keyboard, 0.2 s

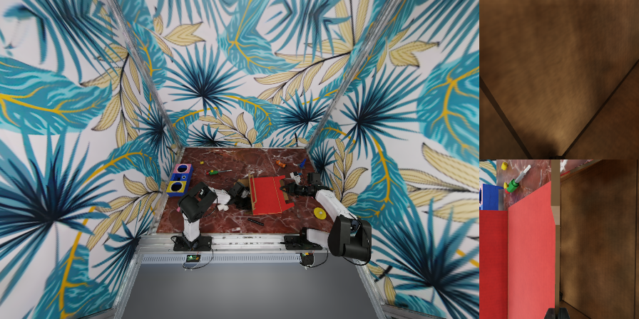R 271 750 376, -76 53 36, 58 81 2, 2. L 93 872 300, 75 64 -16, 62 -77 -16, 0. Camera 890, 1 78 63, 100 -2 0

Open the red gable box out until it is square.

R> r1 w5 x2
